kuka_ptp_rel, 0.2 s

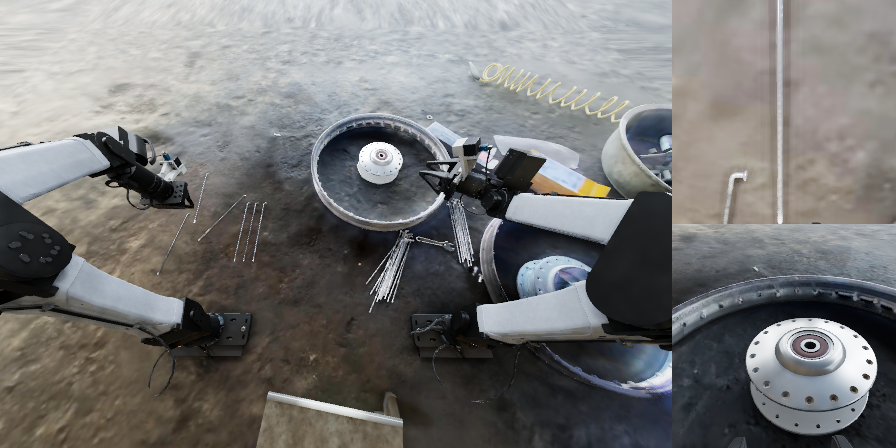R joints -16 98 45 21 -64 -28, 408 -266 143, 61 76 -23, 78 -63 -2, 39. L joints 23 107 76 -53 0 18, 335 450 56, 11 4 -99, 9 -100 -3, 22. Camera 50 -9 562, 41 0 -91, 1 -100 0

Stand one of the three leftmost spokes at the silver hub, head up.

R: GRIP(40.3)
L: PTP_REL {A1 -0.15, A2 8.02, A3 8.24, A4 -2.82, A5 -0.02, A6 -0.06}
